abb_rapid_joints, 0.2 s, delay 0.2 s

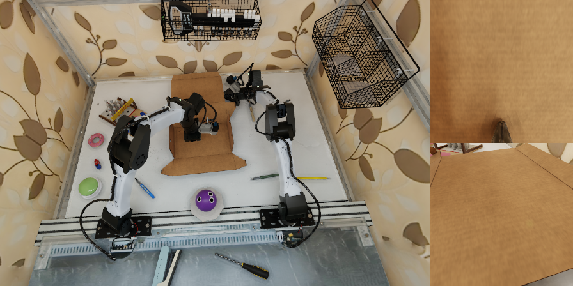R joints 5 160 130 -19 -64 -46, 593 -101 24, 21 92 -32, 98 -22 0, 0. L joints -35 127 99 -54 8 53, 359 29 16, 1 -17 -99, -100 -3 -1, 0. Camera -141 -33 889, 48 -2 -88, -6 -100 -1
T_ROB_R: MoveAbsJ [4.9,159.8,130.3,-18.5,-64.2,-45.7], vmax, fine, tool0;
T_ROB_R: g_MoveTo 0.0;
T_ROB_L: MoveAbsJ [-34.7,127.5,98.6,-54.4,7.6,52.8], vmax, fine, tool0;
T_ROB_L: g_MoveTo 0.0;

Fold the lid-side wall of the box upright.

T_ROB_R: MoveAbsJ [5.3,155.8,132.1,-27.2,-63.3,-47.9], vmax, fine, tool0;
T_ROB_R: g_MoveTo 0.5;
T_ROB_L: MoveAbsJ [-35.0,128.8,97.1,-51.3,7.7,52.1], vmax, fine, tool0;
T_ROB_L: g_MoveTo 0.2;
